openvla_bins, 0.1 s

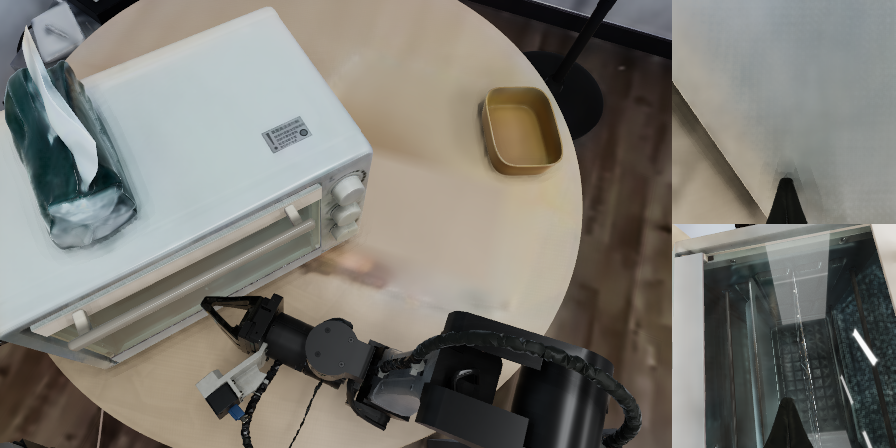R -160 104 610, -91 -38 14, 9 -52 -85, 0. L -398 103 660, 80 -34 50, 45 -23 -86, 0. Camera 730, 2 -40 -92

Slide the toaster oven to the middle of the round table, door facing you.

128 128 128 128 128 128 0 131 127 127 127 131 126 0
